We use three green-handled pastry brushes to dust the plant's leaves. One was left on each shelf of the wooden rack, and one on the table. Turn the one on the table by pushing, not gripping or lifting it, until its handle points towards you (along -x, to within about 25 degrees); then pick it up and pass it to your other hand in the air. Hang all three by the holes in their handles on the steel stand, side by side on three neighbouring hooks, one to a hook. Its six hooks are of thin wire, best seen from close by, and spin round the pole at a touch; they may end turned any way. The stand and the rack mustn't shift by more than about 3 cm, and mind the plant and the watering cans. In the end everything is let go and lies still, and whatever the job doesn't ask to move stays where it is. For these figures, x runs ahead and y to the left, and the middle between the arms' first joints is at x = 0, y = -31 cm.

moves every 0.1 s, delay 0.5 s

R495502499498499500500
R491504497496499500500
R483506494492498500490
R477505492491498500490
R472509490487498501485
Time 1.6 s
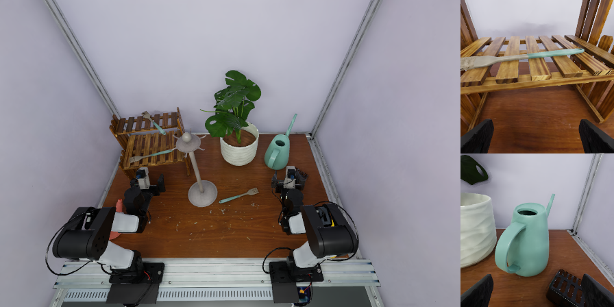C551 R562685372511506599599491489091 L408692373497518598600501503091

R469516489482499501491
R467520488479499501483
R467520488478500500488
R476520488480502500493
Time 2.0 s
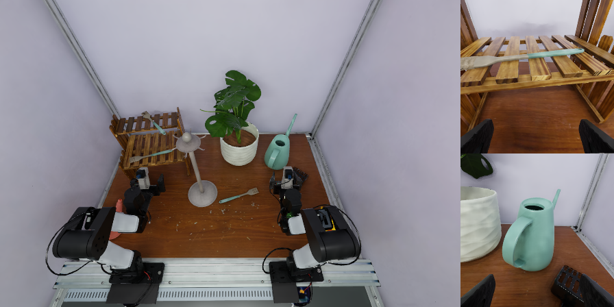C551 R555686370506512599599490495079 L408692373497518598600501503091

R476521487479502499488
R475520486479502499488
R476514488483501500493
R474513487483501500487
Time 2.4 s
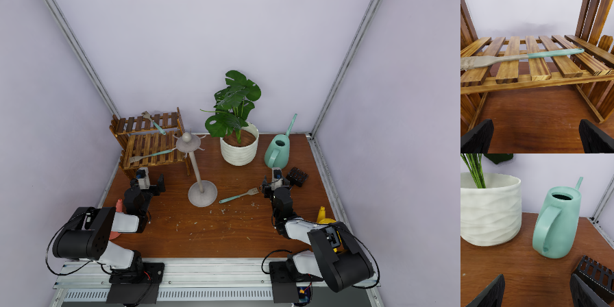C551 R543689367500526596600491503061 L408692373497518598600501503091

R473517486481501500488
R474515487482501499493
R473515487482501499488
R472515485481501499488
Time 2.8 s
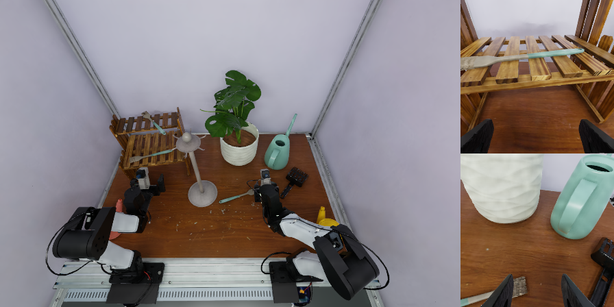C551 R533694363496545589599491509049 L408692373497518598600501503091

R474514486483501499493
R472513485482500500487
R469515484481499500488
R471513485482499500493
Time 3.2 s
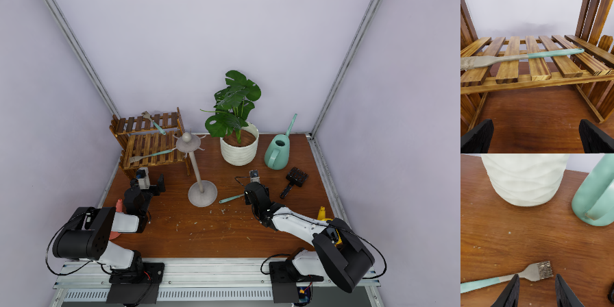C551 R522698360494560580599493513032 L408692373497518598600501503091

R470513484483498501492
R475513484484499500492
R476512486485499500500
R479510488487499500500
